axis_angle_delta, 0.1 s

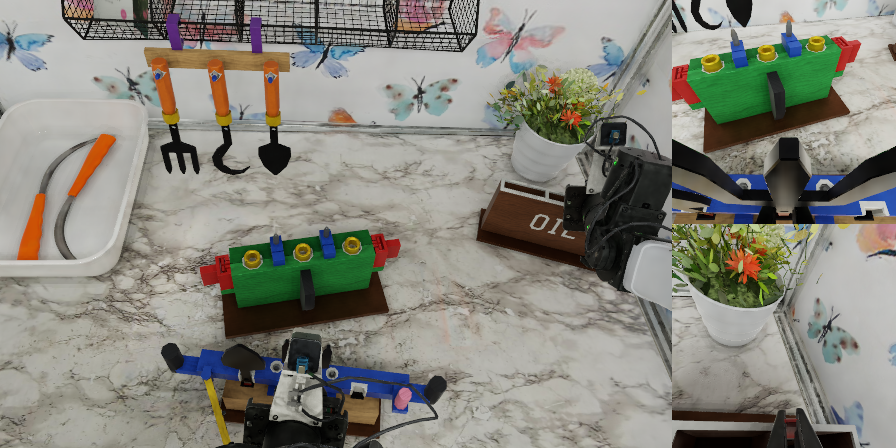R 477 -446 144, 78 -41 -46, -29 -90 31, 8. L 209 -8 115, 88 -9 -47, -13 -99 -4, 12. Camera 1 -4 698, 59 -7 -80, -3 -100 6

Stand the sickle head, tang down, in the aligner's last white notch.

right gripper: 0.0
left position: 0.0 0.1 -1.6; rotation: -0.91 -0.42 0.00 1.2; gripper: 0.0
